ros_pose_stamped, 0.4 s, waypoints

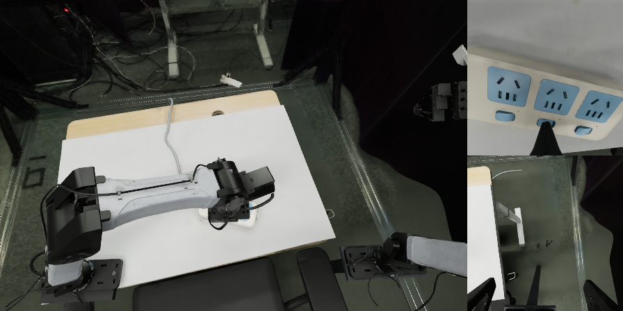R 272 -446 314, 47 0 -88, -1 -100 0, 95. L 134 10 43, -1 0 -100, -1 -100 0, 0. Camera -27 5 708, 46 -2 -89, -4 -100 0
right_pose: {position: {x: 0.2724, y: -0.4458, z: 0.3138}, orientation: {x: 0.970, y: -0.006, z: 0.245, w: 0.001}}
right_gripper: {position: 0.0946}
left_pose: {position: {x: 0.1343, y: 0.0099, z: 0.0428}, orientation: {x: 1.000, y: -0.005, z: -0.003, w: 0.000}}
left_gripper: {position: 0.0000}

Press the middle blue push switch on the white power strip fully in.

left_pose: {position: {x: 0.1324, y: 0.0120, z: 0.0248}, orientation: {x: 1.000, y: -0.003, z: 0.003, w: -0.003}}
